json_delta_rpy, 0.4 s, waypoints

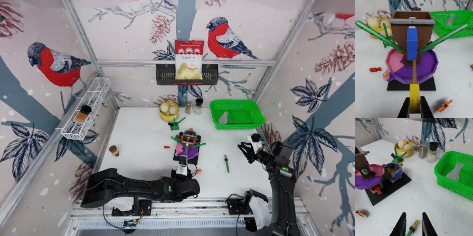R 248 -276 228, 76 52 -38, 57 -82 1, 21. L 178 28 152, 90 -23 -38, -23 -97 3, 13. Camera -127 74 901, 65 -1 -76, -1 -100 1

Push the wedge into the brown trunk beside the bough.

{"right": {"position": {"x": 0.6, "y": -0.2, "z": 0.5}, "rotation": {"roll": -0.2, "pitch": 0.1, "yaw": 0.2}, "grip": 0.21}, "left": {"position": {"x": 0.8, "y": 3.6, "z": -1.0}, "rotation": {"roll": 1.5, "pitch": -0.2, "yaw": 1.0}, "grip": 0.00}}
